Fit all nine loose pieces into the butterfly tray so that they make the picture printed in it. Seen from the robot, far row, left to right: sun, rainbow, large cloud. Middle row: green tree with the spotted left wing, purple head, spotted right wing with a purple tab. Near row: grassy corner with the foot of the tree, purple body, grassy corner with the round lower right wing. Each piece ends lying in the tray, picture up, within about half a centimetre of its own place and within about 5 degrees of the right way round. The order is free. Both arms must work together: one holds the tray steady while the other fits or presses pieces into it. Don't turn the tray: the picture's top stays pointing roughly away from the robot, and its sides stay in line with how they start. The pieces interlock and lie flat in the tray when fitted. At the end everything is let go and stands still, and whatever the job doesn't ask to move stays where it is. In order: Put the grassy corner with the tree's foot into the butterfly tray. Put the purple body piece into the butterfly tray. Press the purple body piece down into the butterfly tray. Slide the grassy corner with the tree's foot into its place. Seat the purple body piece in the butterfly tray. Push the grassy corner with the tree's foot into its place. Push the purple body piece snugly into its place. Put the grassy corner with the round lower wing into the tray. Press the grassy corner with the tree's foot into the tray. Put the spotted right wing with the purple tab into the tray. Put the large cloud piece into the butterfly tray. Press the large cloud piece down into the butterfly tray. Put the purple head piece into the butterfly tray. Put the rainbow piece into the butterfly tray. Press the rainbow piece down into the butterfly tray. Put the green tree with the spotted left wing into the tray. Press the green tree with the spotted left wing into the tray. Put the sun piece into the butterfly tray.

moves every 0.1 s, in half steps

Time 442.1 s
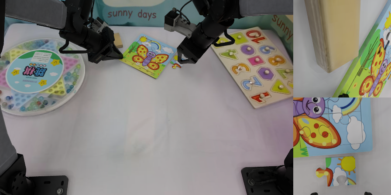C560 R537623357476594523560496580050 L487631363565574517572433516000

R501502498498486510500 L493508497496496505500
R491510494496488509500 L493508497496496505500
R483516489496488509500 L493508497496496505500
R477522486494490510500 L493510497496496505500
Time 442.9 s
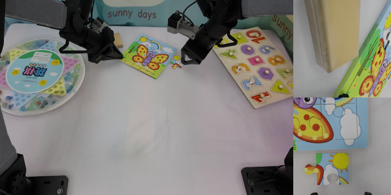C560 R539626359475594522557496582050 L487631363565574517572433516000

R479518489496494509500 L493508497496496505500
R479514489496494509500 L493508497496496505500
R479512487496494509500 L493508497496496505500
R479512487495494511500 L493508497496496505500
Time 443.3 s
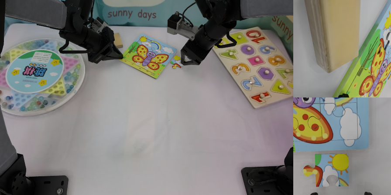C560 R539627359475594522556496583050 L487631363565574517572433516000

R479512487495496511500 L493508497496496505500
R481510488496496509500 L493508497496496505500
R487508490498498506500 L493508497496496505500
R490502494 L493508497496496505500
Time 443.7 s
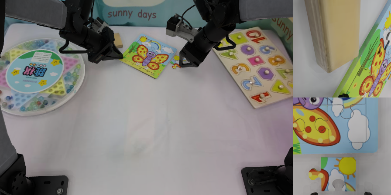C560 R538628358471594520555499583050 L487631363565574517572433516000

R494500498 L493508497496496505500
R496498498 L493508497496496505500
L493508497496496505500
L493508495496496505500
L493508495496496505500
L493508497496496505500
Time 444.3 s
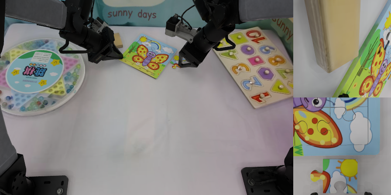C560 R537628357470593520555499584050 L487631363565574517572433516000

L493508497496496505500
L493508497496496505500
L493508497496496505500
R501504498 L493510497496496505500
R501510498500500500500 L493508497496496505500
R498514499 L493508497496496505500
R499516502 L493508497496496505500
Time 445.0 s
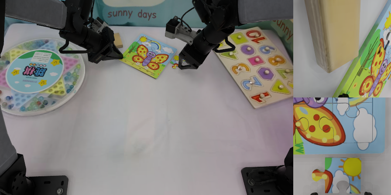C560 R537629357470594520555500584050 L487631363565574517572433516000

R498518506 L493508497496496505500
R498518504 L493508497496496505500
R498512504 L493508497496496505500
R498506504 L493508497496496505500
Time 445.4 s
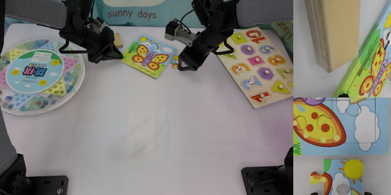C560 R537631357470593520555500584050 L487631363565574517572433516000

R498504504 L493508495496496505500
R498504504 L493508497496496505500
R498504504 L493508497496496505500
R499504502 L493508497496496505500
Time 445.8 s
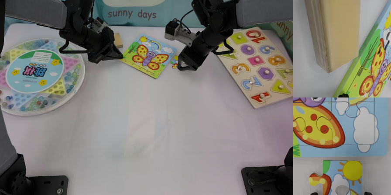C560 R537631357470593520555500584050 L487631363565574517572433516000

L493510495496496505500
L493508497496496505500
L493508497496496505500
L493508497496496505500
L493508497496496505500
L493508497496496505500
L493508497496496505500
R500500500500498500495 L493508497496496505500
R500502500500498500495 L493508497496496505500
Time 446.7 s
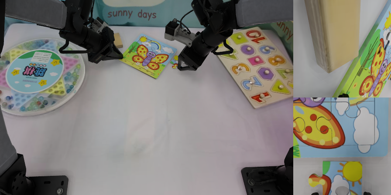C560 R537632357470593520555500584047 L487631363565574517572433516000

R500500500500498500494 L493508497496496505500
R502500501500498500494 L493508497496496505500
R502500501500498500494 L493508497496496505500
R502500501499500497494 L493508495496496505500
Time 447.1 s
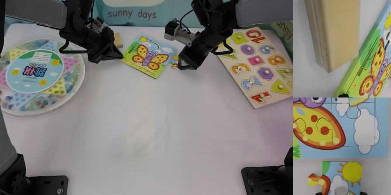C560 R536632357470593520555500584040 L487631363565574517572433516000

R502500501499500497494 L493508497496496505500
R502500501499500497495 L493510497496496505500
R502500501499500497495 L493508497496496505500
R500482504504500502507 L493508497496496505500
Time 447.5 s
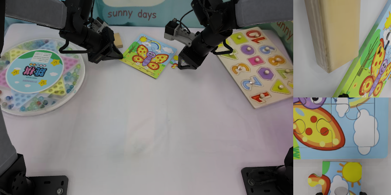C560 R536632357470593520555500584039 L487631363565574517572433516000

R499464508507500503500 L493508495496496505500
R498450510511500505500 L493508497496496505500
R497438512515500506500 L493508497496496505500
R485422520513498505500 L493508497496496505500
R476404527511498505500 L493508497496496505500
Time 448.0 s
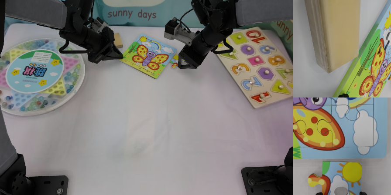C560 R536629358469593520554500584040 L487631363565574517572433516000

R453408546511498505500 L493508497496496505500
R437430550507498503500 L493508497496496505500
R434466544499498497500 L493508497496496505500
R437498537491500494500 L493508497496496505500
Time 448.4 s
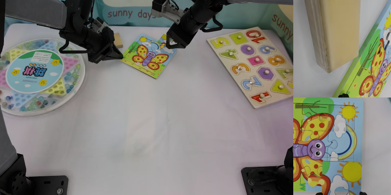C560 R524619368466591525551496586040 L487631363565574517572433516000

R443506535488504493500 L493508497496496505500
R446496538491504494500 L493508497496496505500
R463488526494506498500 L493508497496496505500
R472494517494506498500 L493508497496496505500
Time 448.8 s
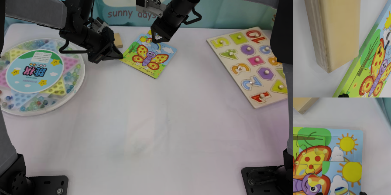C560 R515621375467592521549497587040 L487631363565574517572433516000

R478504512493506495500 L493508495496496505500
R474508517495506496500 L493508497496496505500
R475510514495504496500 L493508497496496505500
R485504505494504498500 L493508497496496505500
